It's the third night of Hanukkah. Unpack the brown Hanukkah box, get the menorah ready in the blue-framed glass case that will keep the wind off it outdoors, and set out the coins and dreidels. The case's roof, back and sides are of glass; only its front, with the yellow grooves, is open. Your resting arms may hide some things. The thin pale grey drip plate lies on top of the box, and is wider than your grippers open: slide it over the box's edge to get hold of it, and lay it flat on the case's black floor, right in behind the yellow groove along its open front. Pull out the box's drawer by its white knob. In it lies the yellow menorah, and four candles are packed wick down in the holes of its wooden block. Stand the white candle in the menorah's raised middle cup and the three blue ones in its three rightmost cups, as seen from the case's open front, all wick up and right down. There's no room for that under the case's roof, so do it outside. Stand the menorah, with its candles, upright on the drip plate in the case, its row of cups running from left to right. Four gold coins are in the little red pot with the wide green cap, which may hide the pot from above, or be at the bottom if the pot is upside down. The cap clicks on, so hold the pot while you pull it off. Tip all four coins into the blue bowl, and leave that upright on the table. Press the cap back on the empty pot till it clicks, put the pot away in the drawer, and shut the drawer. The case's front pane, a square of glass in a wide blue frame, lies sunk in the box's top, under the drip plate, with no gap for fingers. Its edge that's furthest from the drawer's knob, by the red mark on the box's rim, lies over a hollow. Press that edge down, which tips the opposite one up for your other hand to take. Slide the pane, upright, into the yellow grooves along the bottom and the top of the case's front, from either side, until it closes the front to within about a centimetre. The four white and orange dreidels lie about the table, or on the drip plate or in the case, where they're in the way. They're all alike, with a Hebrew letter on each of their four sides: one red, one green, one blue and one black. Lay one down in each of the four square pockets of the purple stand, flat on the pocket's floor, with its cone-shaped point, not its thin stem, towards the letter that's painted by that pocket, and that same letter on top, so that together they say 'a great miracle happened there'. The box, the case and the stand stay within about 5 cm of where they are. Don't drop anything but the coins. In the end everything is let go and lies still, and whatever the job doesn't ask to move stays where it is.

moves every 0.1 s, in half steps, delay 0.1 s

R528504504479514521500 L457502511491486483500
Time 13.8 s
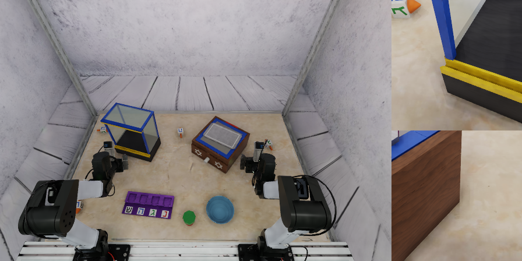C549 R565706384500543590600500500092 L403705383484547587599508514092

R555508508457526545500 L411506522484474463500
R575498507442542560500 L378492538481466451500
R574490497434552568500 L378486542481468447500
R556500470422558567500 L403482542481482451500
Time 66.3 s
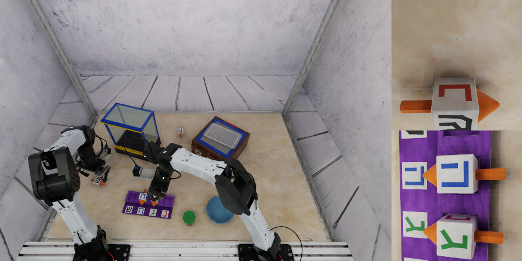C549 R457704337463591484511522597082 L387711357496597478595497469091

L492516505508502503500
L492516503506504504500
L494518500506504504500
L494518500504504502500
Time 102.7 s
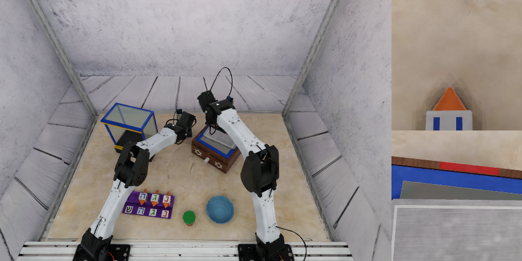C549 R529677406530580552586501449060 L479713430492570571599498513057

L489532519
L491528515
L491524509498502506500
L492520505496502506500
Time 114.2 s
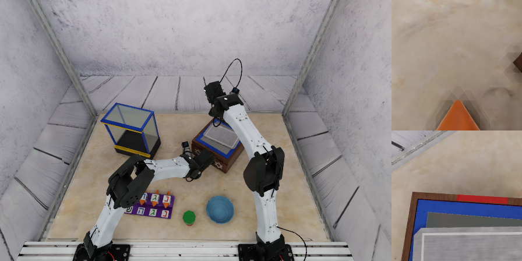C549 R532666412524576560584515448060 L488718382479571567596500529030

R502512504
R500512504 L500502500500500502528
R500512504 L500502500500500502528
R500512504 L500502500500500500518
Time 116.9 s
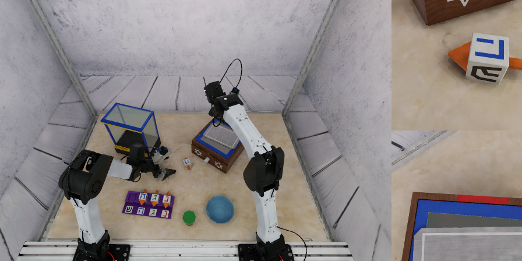C549 R531667412524576560584515448060 L471716377581547534540497408091

R500508502 L523462486515524487500
R500506502 L517466491513520489500
R500506502 L518468493511516489500
R500506502 L516468495511516491500
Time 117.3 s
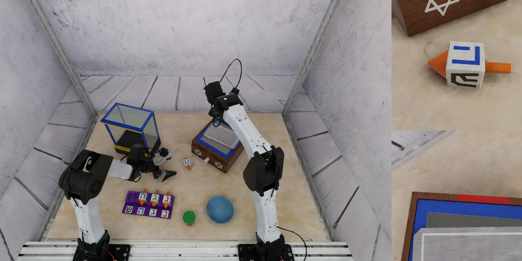C549 R531667412524576560584515448060 L472715376583546531536498407091

R500506502 L516468497511514491500
R498506502 L516468497511514489500
R498506502 L516466497511514489500
R498506502 L516466497511514489500
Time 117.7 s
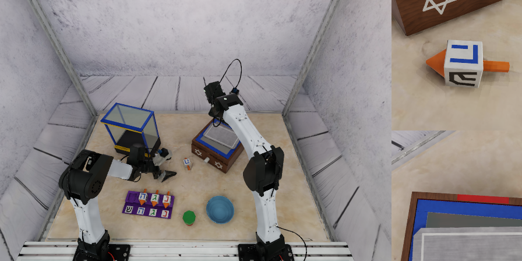C549 R531667412524576560584515448060 L472715376583546531535498406091

L516466497511514489500
L516466497511514489500
L516466497511514489500
L514468499511512491500
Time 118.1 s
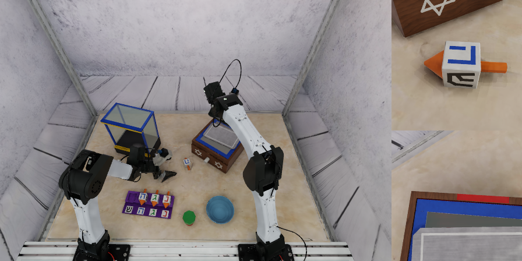C549 R531668412524576560584514448060 L472715375584545529533498406091

L512470503509508491500
L508476505510506493500
L506480504508504495500
L504482506506502498500
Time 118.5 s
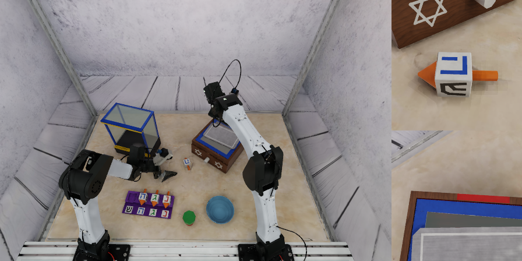C549 R531668412524576560584514448060 L473713375586543527531499405091

L504484506506502498500
L504484506506502498500
L504484504506502498500
L504484504
L504484504
L525494510506502498500
L545504517506504498500
L551510521
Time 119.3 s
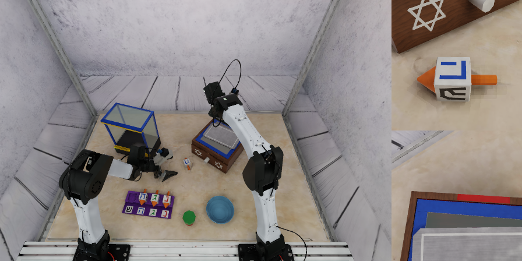C549 R531668412524576560584514448060 L476712375587541526528502404091

L541520521
L525520520496494500500
L519516521498492500500
L517514521498492500500
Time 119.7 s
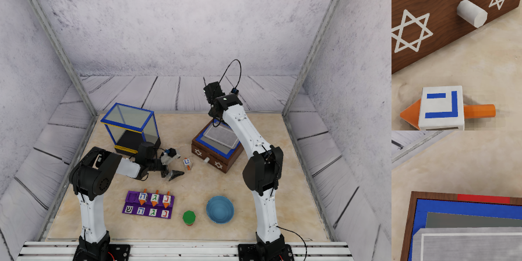C549 R531668412524576560584514448060 L483714377588540524525502403091

L517516519498492500500
L517516519498492500500
L517516519498492500500
L517514517498492500500
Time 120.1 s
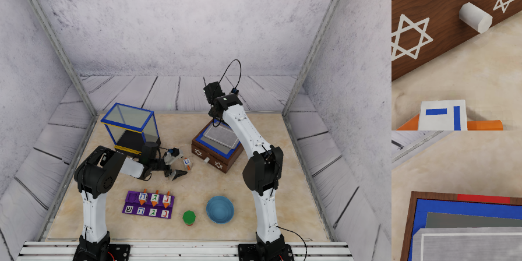C549 R531668412524576560584514448060 L486716378588540524526502403091

L517516517498492500500
L515516517498492500500
L515516519498492502500
L509514517498492502500
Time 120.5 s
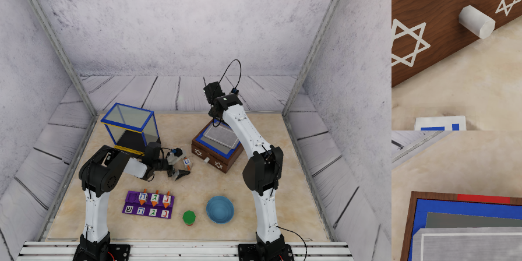C549 R531668412524576560584514448060 L489717379588540525526502403091

L505510516498494500500
L499510512498494500500
L497510510496494500500
L497510508496494500500
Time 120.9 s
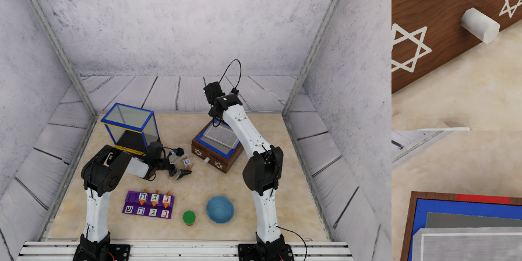C549 R531668412524576560584514448060 L490717379588540525526503403091

L497510508498494500500
L497510508498494500500
L497510508498494502500
L497512508496494502500
L497512508496494502500
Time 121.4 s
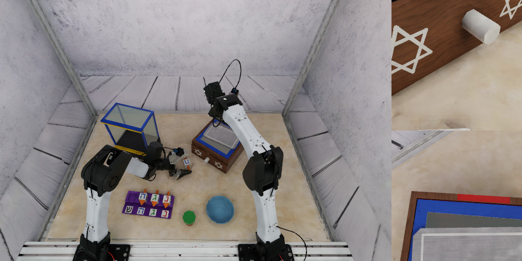C549 R531668412524576560584514448060 L490717380588540525526503403091

L497512508496494502500
L497512508496494502500
L497512508496494502500
L496510506496494502500
L496508504
L498504502
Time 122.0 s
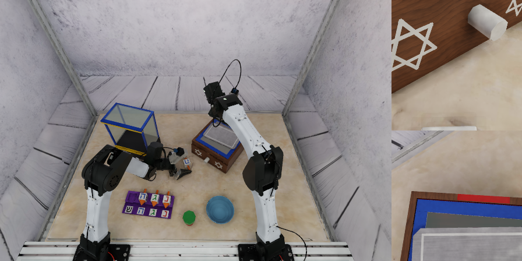C549 R531668412524576560584514448060 L490718380587541527528502404091

hold
hold
hold
hold
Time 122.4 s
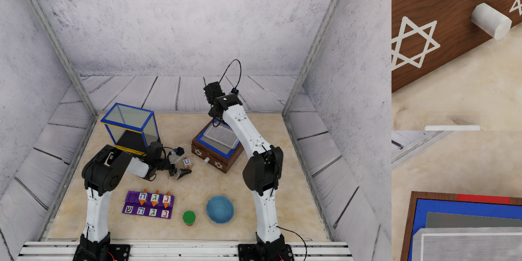C549 R531668412524576560584514448060 L490718381587541527529502404091

hold
L500502498500500500474
L500502498500500500474
L500500498500500500486
L500500498500500500495
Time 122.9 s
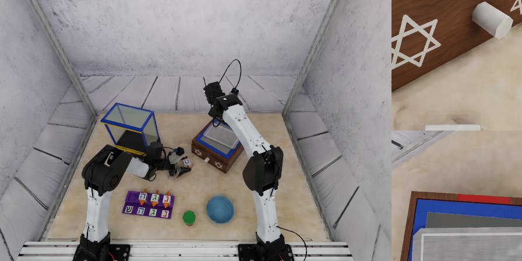C549 R531668412524576560584514448060 L490718381587541527529502404071

L500500498500500500495
L500500498500500500495
L500500498500502500505
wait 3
L500468498
L500436498
L483422485484486499500
L470410474472470498500
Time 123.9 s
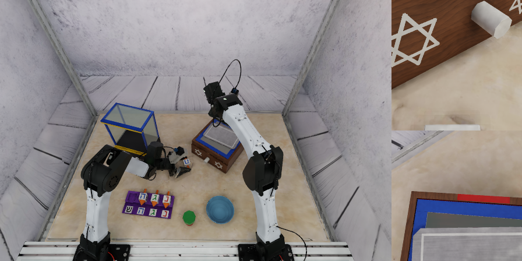C549 R531668412524576560584514448060 L489715380586543526530498405071

L447424455452446497500
L430456440432430498500
L417480431416418499500
L413490433410412500500
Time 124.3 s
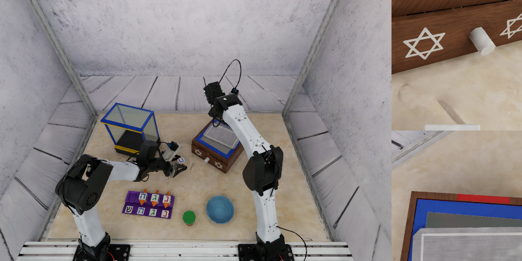C549 R531668412524576560584514448060 L481705372578551537554475420071

L409492434408408500500
L405496430406406500500
L401504422404404502500
L398510412400404505500
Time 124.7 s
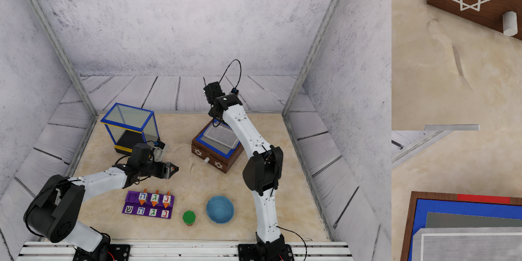C549 R531668412524576560584514448060 L469701363562567542579449465071

L398510408400406505500
L400500410402406504500
L400492408404406504500
L398488406404404506500
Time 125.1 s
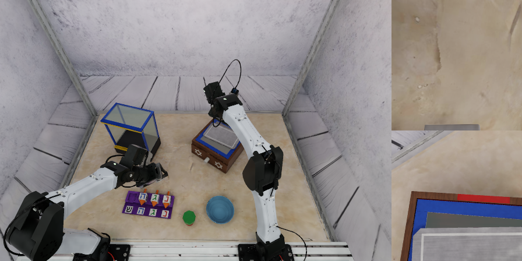C549 R531668412524576560584514448060 L457701351546585528581448526071

L397488398404404506500
L401486392402406506500
L404484386402408504500
L410480382402410502500
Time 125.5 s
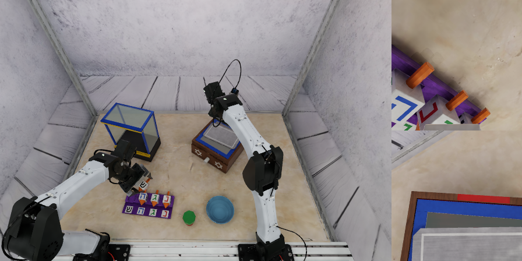C549 R531668412524576560584514448060 L442699342535593508556472578071

L420484385404416500500
L431488388406422500500
L459512428428444499500
L482532467450466499500
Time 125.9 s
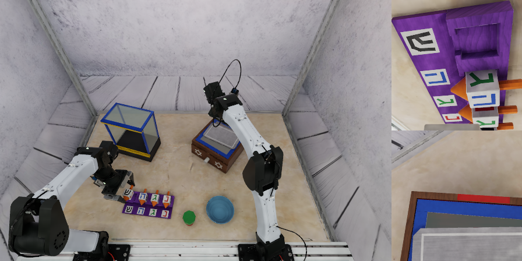C549 R531668412524576560584514448060 L429700331536592485519508598071

L497526484470484498500
L501512486484490497500
L501496484492494499500
L501492480492494499500
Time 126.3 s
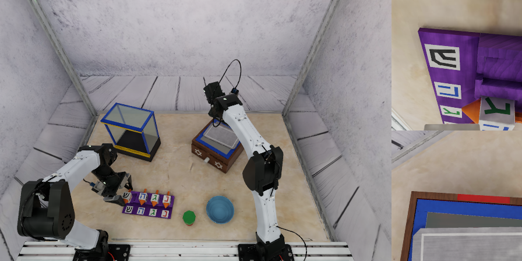C549 R531668412524576560584514448060 L429704332537590478515517597071

L501492478492496499500
L500492476492496499500
L500492476492496499500
L500492476490496499500
L500492476490496499500
L500492476490496499500
L500492476490496499500
L500492476490496499500
L500492476490496499500
L499492478492496501500
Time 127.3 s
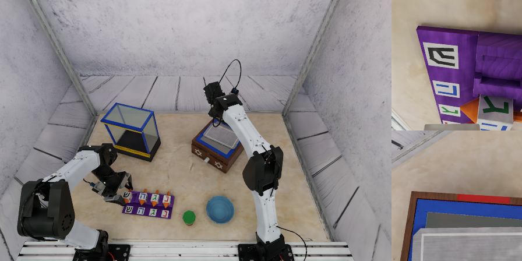C549 R531668412524576560584514448060 L429704331538590478514519597071

L499494482
L499494486
L499496486
L499496486
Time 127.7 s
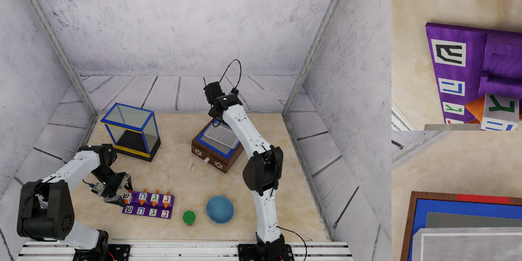C549 R531668412524576560584514448060 L429704331538590477513520597071

L499496488
L499496488
L499498488
L499498488
L499498488
L499496488
L497496488
L497496490
L499498492
L499498492
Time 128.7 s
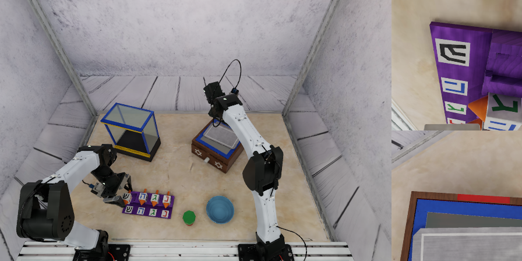C549 R531668412524576560584514448060 L429703330538589477512520597071

L497498492
L498514502496500500500
L499528510
L499540518494500498500
L500548526494498498500
L500544528
L500538528
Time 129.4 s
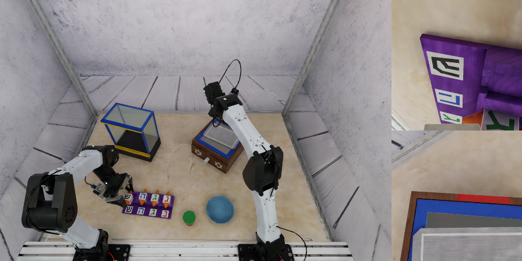C549 R531668412524576560584514448060 L429709332538588472512525596071

L500532524
L499532522
L499524516
L499518510
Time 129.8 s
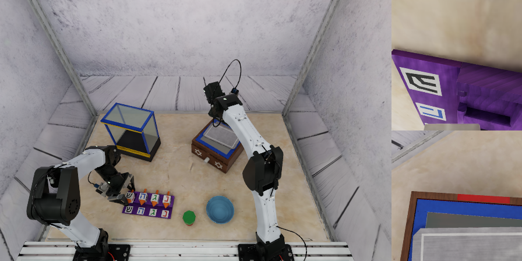C549 R531668412524576560584514448060 L429713335539588473512524596071

L498512506
L500510502
L500510502
L500510500
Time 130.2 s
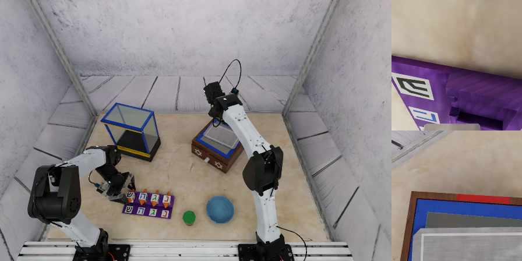C549 R531668412524576560584514448060 L429713336539588474512523597071

L498508500
L498508500
L498508500
L500508500
L500508500
L500508500
L500508500
L500508500
L500506500
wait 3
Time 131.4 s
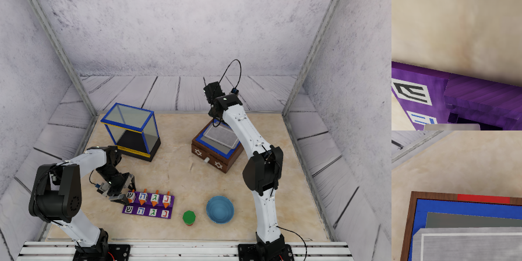C549 R531668412524576560584514448060 L430714336539588474512523597071

hold
L498506504
L498512506
L499516510
L499518512
L499518510
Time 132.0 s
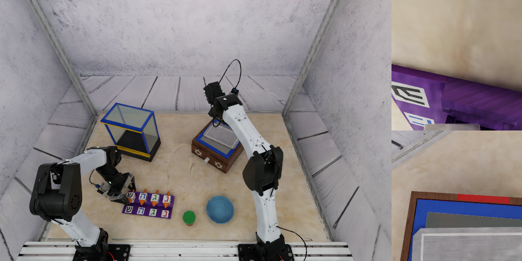C549 R531668412524576560584514448060 L430715336540588474511524596071

L499518510
L497512512502504504500
L499506514504504504500
L499502518506504504500
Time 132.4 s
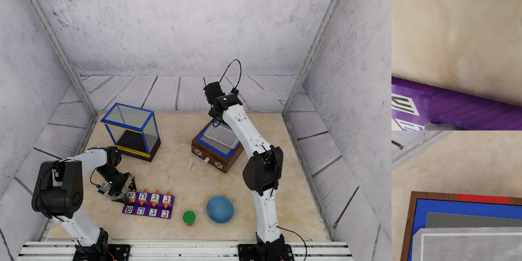C549 R531668412524576560584514448060 L429717337541587474510524596071

L500502524508504503500
L500502524508504503500
L499502522508504503500
L499502520508504503500
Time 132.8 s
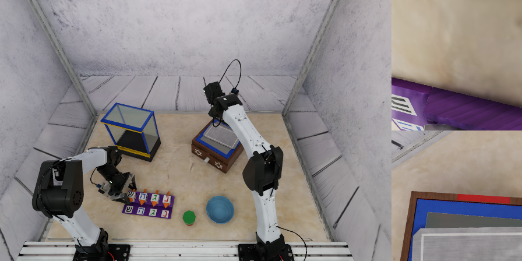C549 R531668412524576560584514448060 L429717338541587474510524597071

L499502520508504503500
L499500516506504504500
L499500512504504504500
L499500510504502504500
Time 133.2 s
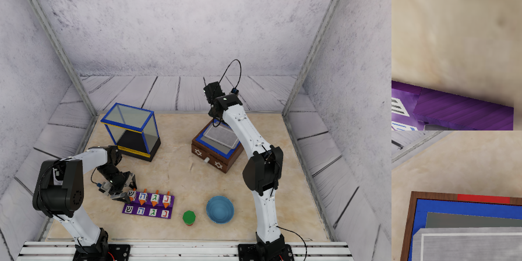C549 R531668412524576560584514448060 L430717339541588475510523597071

L499500510504502504500
L499500510504502504500
L499498510504504504500
L499500508504504504500
L499500508504504504500
L499500508504504504500
L499498508504502504500
L499498510
L499498508
L499498508
L499498508
L499498508
L501498508
L501498508
L501498508
L499498508
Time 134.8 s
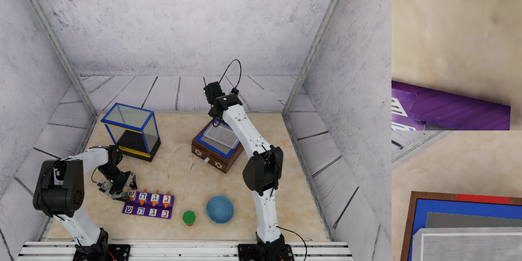C549 R531668412524576560584514448060 L430717339540588475511523597071

L499498508
L500498506
L500498506
L498496504502502500514
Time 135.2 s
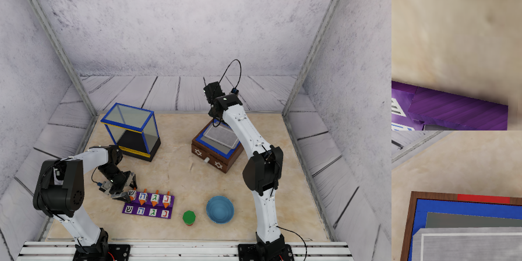C549 R531668412524576560584514448060 L430717339539589475511522597071

L498492502502500500510
L498492502502500500506
L498494496
L496484496
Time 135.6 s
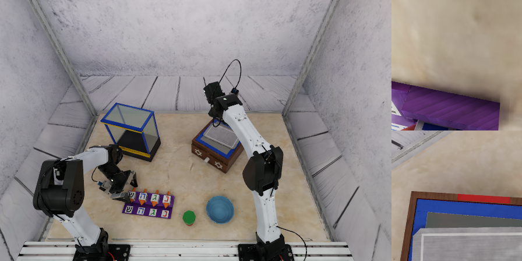C549 R531668412524576560584514448060 L430717340539589476511521597082

L494474498
L486444503
L480416503500502500500
L489402515518518503464
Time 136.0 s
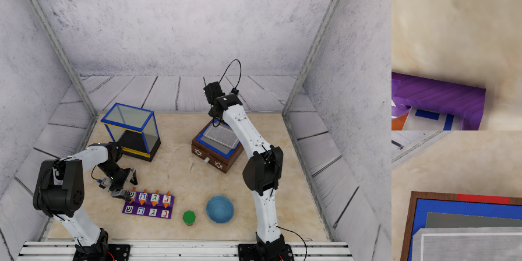C549 R531668412524576560584514448060 L429712344539590479511518598082

L499400520533532508464
L520408533557550512481
L537416548573564517500
R509522507496498496500 L552412561588572520500
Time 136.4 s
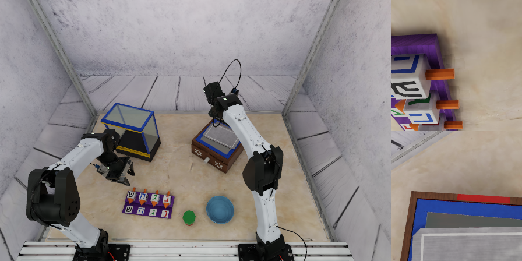C549 R531668412524576560584514448060 L432698350533594496529494596046

R517546515494498494500 L555404579598576522500
R522568523489498491500 L562390586604576523500
R526582530489498491500 L566378588608578523500
R522582537489496491500 L573370579608578527500
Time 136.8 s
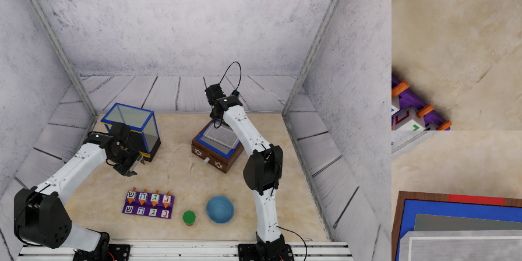C549 R534674414527578556584510446060 L443685359529592527564461566046

R520584535489496491500 L579362577610578529500
R516576533491496491500 L585360569612578533500
R514572529491496493500 L586360565613576537500
R507560522496496494500 L590370558613576543500
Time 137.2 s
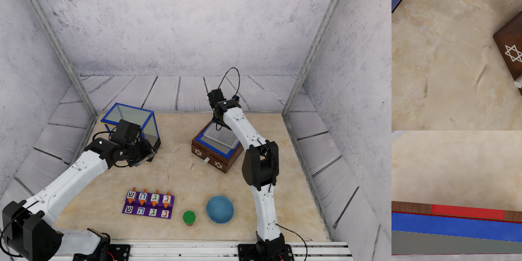C549 R538686418530580552584503446060 L458669365536576554586451512046

R505550516498496496500 L592380554613574547500
R503542512 L593402550612570555500
R501536512 L593424546612568559500
R501534512 L595460544609564567500
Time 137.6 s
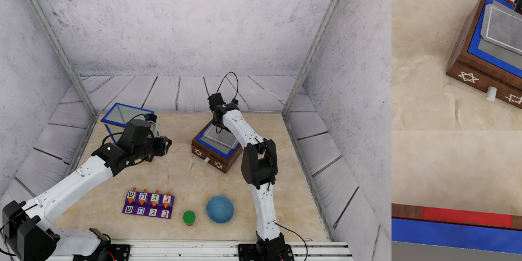C549 R538691419531580551585501447060 L474657370546555570588479458046

R501536510 L595488544607562571500
R501528508 L595512540607558575500
R501520508 L592522532609558575500
R500514506 L586534520611556573500
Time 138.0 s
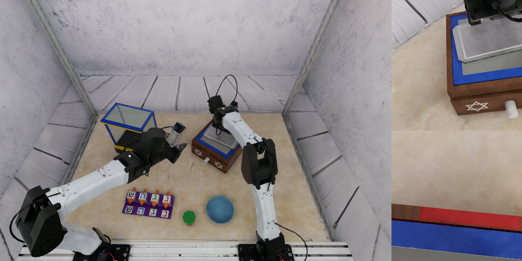C549 R538694419531580551585501447060 L489666373553543573567532433046

R500514506 L579540511615556571500
R502514504 L564548494619554568500
R502514504 L553548481620554564500
R502514502 L540536467620550556500
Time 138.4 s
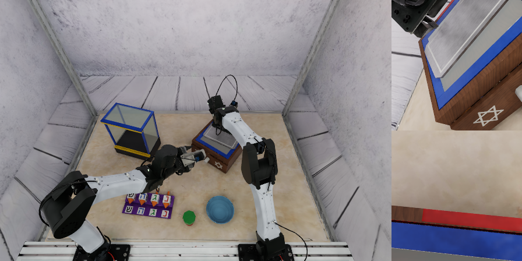C549 R538694419530580552585502447060 L498687371560535572523579443046

R502514502 L533520460619548548500
R502514502 L547484489598538528500
R502514502 L563460520575526511500
R502514504 L554434529552516497500
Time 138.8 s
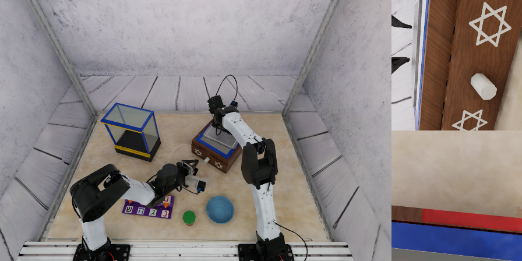C549 R538694419530580552585502447060 L503700368568525569490596475046

R502514502 L537428520537510490500
R502512504 L516440503525508490500
R502512502 L508460499518506493500
R502510502 L508464499516506493500
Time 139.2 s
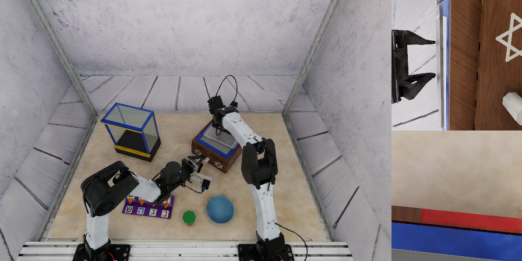C549 R538695419530580552585502448060 L507696371570517570491598485046

R502510502 L508466499513504491500
R502510502 L506466500513504491500
R500510502 L506468500511504491500
R500510502 L506470500512504493500
